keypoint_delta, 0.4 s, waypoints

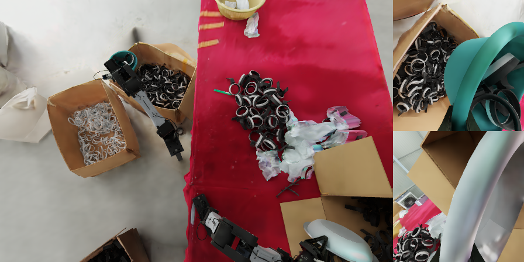R 491 835 -172, 79 4 61, 49 57 -67, 21. L -498 1145 769, -20 77 61, -13 -63 76, 14. Camera 1103, 0 95 30, 100 0 0

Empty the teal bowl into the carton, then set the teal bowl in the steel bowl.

R501503499510512487490488515 L500499500501508489498491510
